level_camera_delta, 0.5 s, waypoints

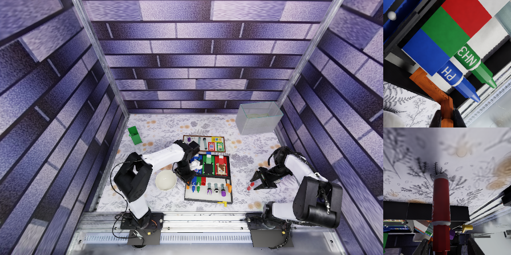R 324 797 289, -57 82 -12, 18 -3 -98, 40. L -19 806 301, 16 93 -32, 65 -34 -67, 14. Camera 886, 0 76 65, 100 0 0

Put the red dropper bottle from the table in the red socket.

R497506505503499499499 L500500500499500500486
